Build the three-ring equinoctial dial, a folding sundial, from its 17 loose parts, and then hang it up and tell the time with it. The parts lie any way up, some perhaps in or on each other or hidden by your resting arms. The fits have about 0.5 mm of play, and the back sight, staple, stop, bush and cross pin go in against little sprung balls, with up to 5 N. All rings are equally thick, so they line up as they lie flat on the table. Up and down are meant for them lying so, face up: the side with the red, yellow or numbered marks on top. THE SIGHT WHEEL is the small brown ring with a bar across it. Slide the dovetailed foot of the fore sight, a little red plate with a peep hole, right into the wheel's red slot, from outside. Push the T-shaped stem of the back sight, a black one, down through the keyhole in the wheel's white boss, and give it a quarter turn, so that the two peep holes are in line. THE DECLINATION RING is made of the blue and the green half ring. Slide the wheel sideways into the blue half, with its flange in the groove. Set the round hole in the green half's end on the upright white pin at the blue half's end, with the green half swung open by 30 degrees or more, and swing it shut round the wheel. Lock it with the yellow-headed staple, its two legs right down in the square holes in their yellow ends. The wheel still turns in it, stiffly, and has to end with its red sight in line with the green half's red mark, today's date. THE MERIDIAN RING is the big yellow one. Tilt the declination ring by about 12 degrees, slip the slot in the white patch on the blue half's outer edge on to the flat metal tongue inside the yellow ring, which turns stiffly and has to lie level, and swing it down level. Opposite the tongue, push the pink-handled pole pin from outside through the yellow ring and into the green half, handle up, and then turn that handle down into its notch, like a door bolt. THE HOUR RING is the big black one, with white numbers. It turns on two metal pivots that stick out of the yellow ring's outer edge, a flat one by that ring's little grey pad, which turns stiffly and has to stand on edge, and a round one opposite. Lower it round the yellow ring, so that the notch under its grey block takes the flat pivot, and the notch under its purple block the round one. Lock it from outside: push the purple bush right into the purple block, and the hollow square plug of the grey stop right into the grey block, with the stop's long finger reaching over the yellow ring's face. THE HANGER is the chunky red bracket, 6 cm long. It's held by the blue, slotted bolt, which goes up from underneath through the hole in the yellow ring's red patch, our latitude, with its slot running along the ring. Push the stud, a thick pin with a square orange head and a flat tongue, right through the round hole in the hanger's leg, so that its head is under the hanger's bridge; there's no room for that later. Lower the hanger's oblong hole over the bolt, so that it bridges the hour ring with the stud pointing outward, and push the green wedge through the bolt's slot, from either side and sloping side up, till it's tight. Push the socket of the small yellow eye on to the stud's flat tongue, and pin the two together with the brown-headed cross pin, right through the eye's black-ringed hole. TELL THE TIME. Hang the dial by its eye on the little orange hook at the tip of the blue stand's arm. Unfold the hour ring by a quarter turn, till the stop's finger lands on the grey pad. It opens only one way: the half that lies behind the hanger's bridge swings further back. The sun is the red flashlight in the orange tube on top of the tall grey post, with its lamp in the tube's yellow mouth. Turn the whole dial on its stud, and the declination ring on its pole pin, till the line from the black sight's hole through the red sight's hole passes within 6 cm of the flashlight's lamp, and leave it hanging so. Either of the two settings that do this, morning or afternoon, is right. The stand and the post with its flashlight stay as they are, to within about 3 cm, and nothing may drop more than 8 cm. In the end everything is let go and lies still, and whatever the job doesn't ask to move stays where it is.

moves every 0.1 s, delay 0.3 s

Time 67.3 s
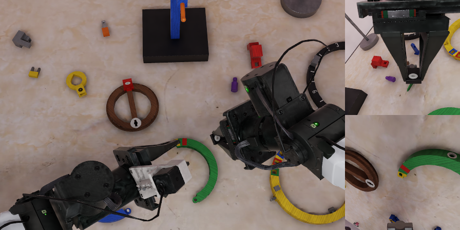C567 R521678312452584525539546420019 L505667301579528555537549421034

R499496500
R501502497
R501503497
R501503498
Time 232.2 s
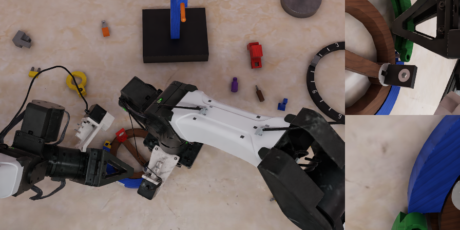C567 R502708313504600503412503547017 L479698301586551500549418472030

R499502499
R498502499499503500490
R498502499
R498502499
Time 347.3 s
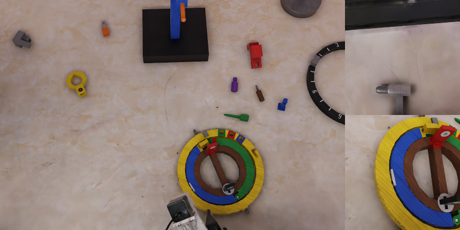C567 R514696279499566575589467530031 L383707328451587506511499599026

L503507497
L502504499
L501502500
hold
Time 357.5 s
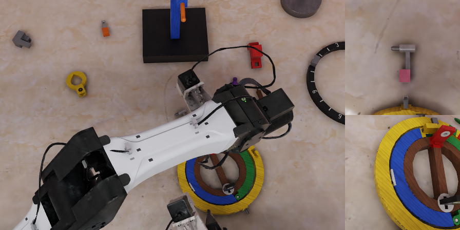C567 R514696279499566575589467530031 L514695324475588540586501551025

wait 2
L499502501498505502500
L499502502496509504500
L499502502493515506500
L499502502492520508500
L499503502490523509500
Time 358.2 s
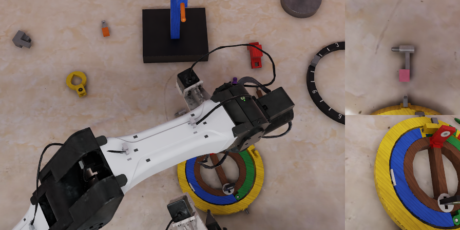C567 R514696279499566575589467530031 L514694324475588541587501550025

L499503502489525509500
L499503502488525509500
L500503502487526508500
L501503501487526508500
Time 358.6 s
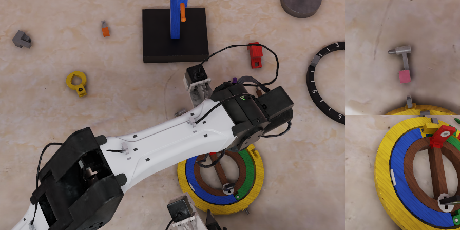C567 R514696279499566575589467530031 L513695324475588540594511534025

L502503501487527508500
L502503501488527507500
L502504501488527507500
L502504501488527507500
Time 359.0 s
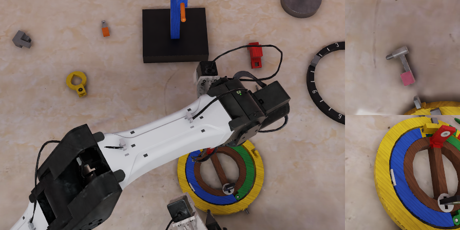C567 R514696279499566575589467530031 L512695325476589538597522510025

L502504501488527507500
L502504501488527506500
L503503501488527506500
L503503502488527505500
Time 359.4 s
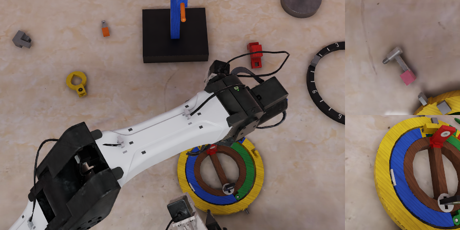C567 R514696279499566575589467530031 L512695325476590536594531484025

L503503502488527505500
L504503502488527505500
L504503502489528505500
L504504501489528505500
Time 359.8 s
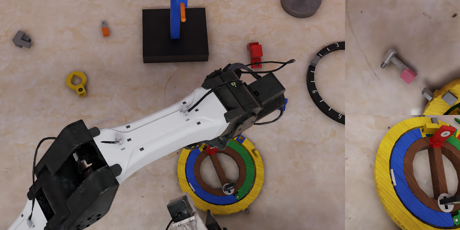C567 R514696279499566575589467530031 L511695325477591533585535461025

L503506501488528505500
L503506501488528504500
L503506502489528504500
L504506502489528504500
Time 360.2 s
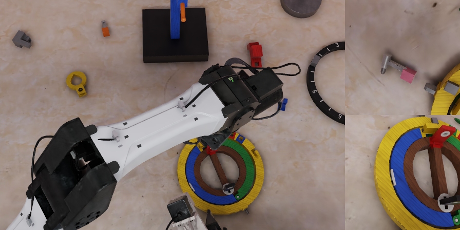C567 R514696279499566575589467530031 L511694326478593531567537436025

L505505501489528503500
L505505501489528503500
L505505501489528503500
L505505502489528502500
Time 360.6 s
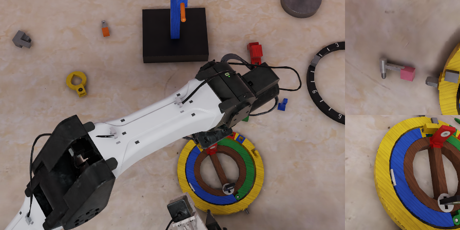C567 R514696279499566575589467530031 L510695326479594528546535418025

L505506502489528502500
L505506501489528502500
L506506501490528502500
L506506501490529502500
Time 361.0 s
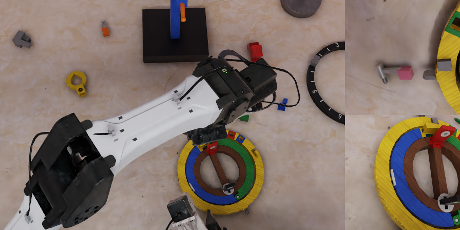C567 R514696279499566575589467530031 L510695327481595526521530407025

L506507501490529501500
L505507502490529501500
L505507502490529501500
L506506502490529500500
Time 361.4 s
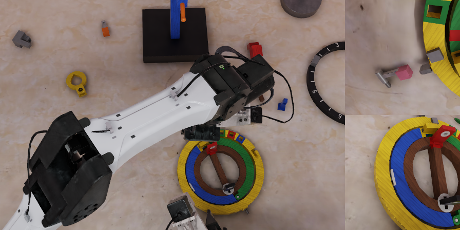C567 R514696279499566575589467530031 L510695327482595525498525403025

L507506501490529500500
L507506501490529500500
L508506501490529499500
L507507501490529499500
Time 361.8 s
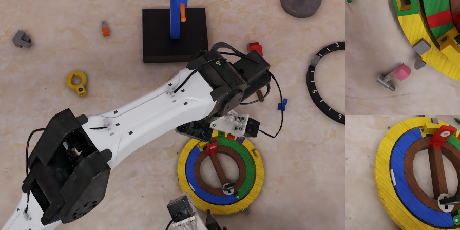C567 R514696279499566575589467530031 L509695328483596522469516406025

L506508500490529499500
L506507500490529499500
L507507500491529499500
L507507500491528499500
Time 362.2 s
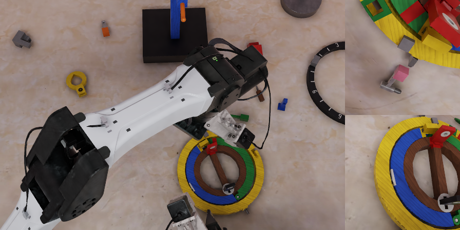C567 R514696279499566575589467530031 L509695329485597520445509417025

L507507500491527498500
L507507501492522497500
L507507501493517497500
L508507500494512496500
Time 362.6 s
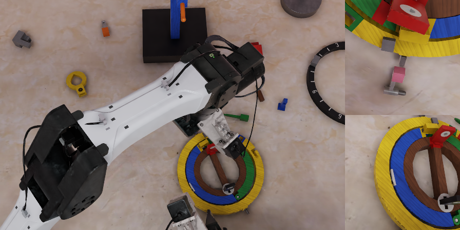C567 R514696279499566575589467530031 L509695329487597518425502434025

L508507499495507496500
L508507499495504496500
L508506500496503496500
L508507499496502495500
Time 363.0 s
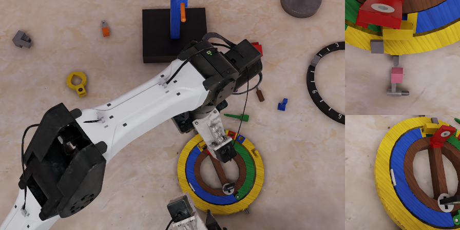C567 R514696279499566575589467530031 L508695329488598517416499446025

L506508499496501496500
L504508499497501498500
L502507499
L501507499
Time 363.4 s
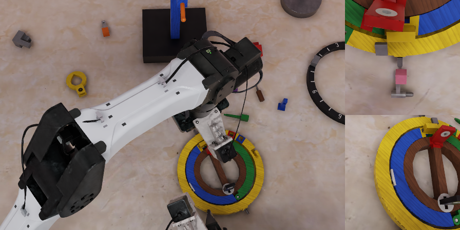C567 R514696279499566575589467530031 L510695329491598515415500448025

L500506499
L500502500
hold
hold
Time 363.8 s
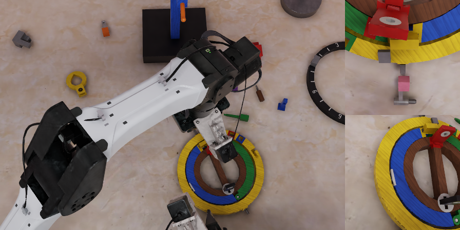C567 R514696279499566575589467530031 L510696329492599513414500449025

hold
L500508501
L501516503
L499523503
L497527502
L496521501
L497515502
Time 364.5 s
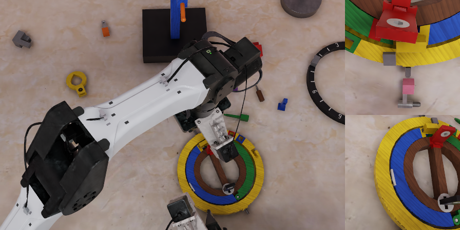C567 R514696279499566575589467530031 L511698330493599514414501449025

L497513502
L496513501
L496514502
L496514502
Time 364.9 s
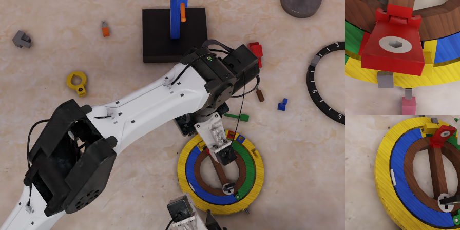C567 R514696279499566575589467530031 L511704330492599513414500449025

L495514501
L494512500
L495512500
L495512500
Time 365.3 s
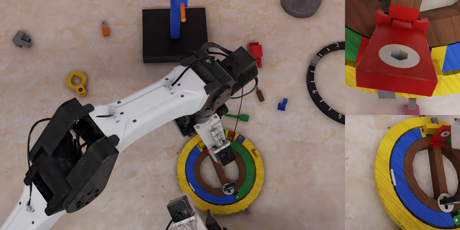C567 R514696279499566575589467530031 L511706331493599514414501449025

L495511499
L494510498
L495507499
L495506499
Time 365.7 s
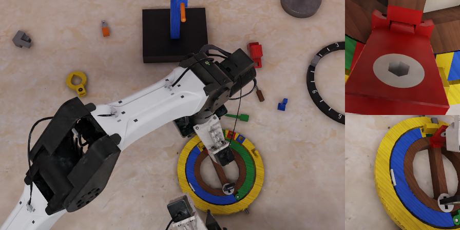C567 R514696279499566575589467530031 L511708331493599514414501449025

L495505499
L495505499
L495505498
L496504499
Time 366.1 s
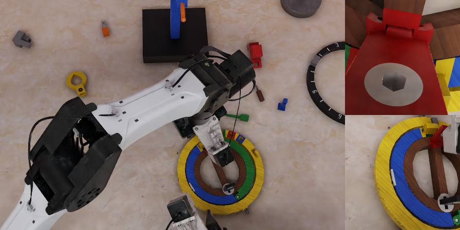C567 R514696279499566575589467530031 L511709331493599514414501449025

L498502499
hold
hold
hold
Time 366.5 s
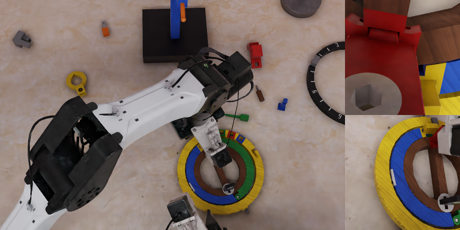C567 R514696279499566575589467530031 L510710330492599513414500449025

hold
L500499501500500500475
L500499501500500500475
L500499501500500500490
L500499501500500500490
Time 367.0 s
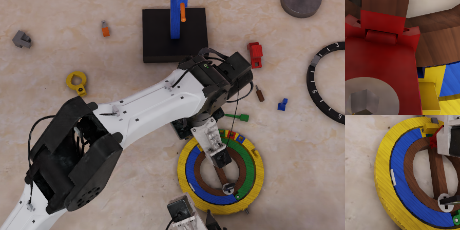C567 R514696279499566575589467530031 L510711330492599513414500449018

L500499501500500500490
L499493499
L498488498499500501490
L499477499500499500490
L501467501501497498490
L496467500502492496490
L489469497502487494490
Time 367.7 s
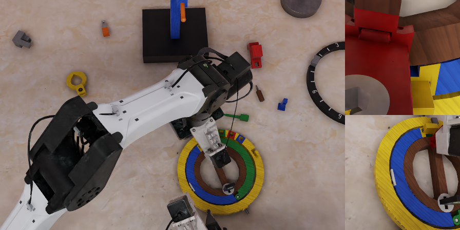C567 R514696279499566575589467530031 L509710330491599512414499449011

L480469492502480492490
L477467490503476490490
L479467490504474487490
L481469491504473486490
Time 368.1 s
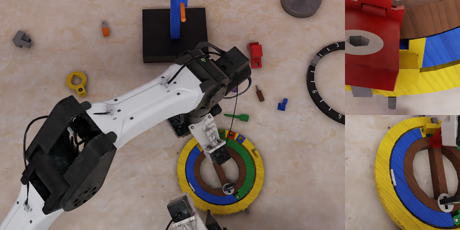C567 R514696279499566575589467530031 L506707330490599511417498444011

L481472491504472486490
L482474491504472486490
L482475491504472486490
L482474490504472486490
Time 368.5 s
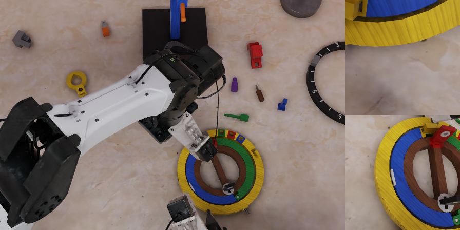C567 R514696279499566575589467530031 L495701326492599510433502426011

L481474491505471485490
L481474491505471485490
L480475491505472486490
L481476492504472486490
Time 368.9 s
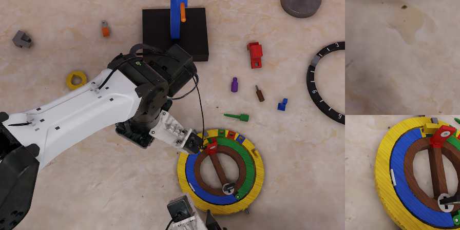C567 R514696279499566575589467530031 L486697322496599510455508411011

L480477491504472486490
L479478490504472486490
L479478489504473486490
L480478490504473486490
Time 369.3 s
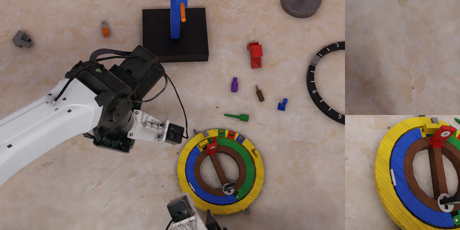C567 R514696279499566575589467530031 L477693319501599512478512403011

L479479490504473486490
L479480490504473487490
L478480489504473487490
L478480489504474487490
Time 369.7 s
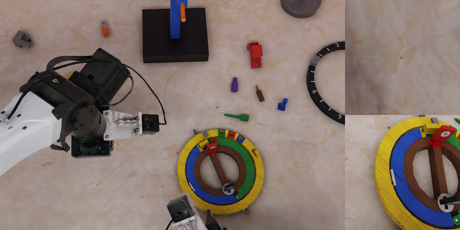C567 R514696279499566575589467530031 L466688315506599515509514401011

L477481487503474487490
L476482486502474487490
L476483486502474487490
L476483485502475487490
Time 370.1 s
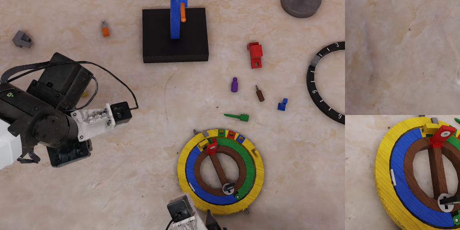C567 R514696279499566575589467530031 L457684312510597520536515408011

L476483485503475487490
L476483485503476487490
L477484485503477487490
L480486486502479488490
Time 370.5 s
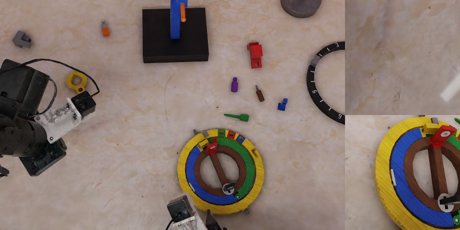C567 R514696279499566575589467530031 L447679308513596525560513421011

L488489489502484490490
L491491491502487491490
L493492492503489492490
L492492494503490492490
